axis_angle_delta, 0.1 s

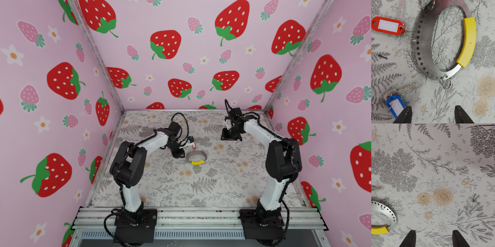R 405 -179 106, 21 23 -95, 11 -97 -21, 37. L 325 86 69, 5 -40 -91, -94 -34 10, 43. Camera -112 61 888, 63 0 -77, 0 -100 0

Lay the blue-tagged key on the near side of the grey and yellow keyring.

right position: -0.2 -0.5 -0.4; rotation: 0.33 0.39 0.86 2.3; gripper: 3.8
left position: 1.6 2.3 0.1; rotation: 0.52 -0.08 0.85 10.5; gripper: 4.4
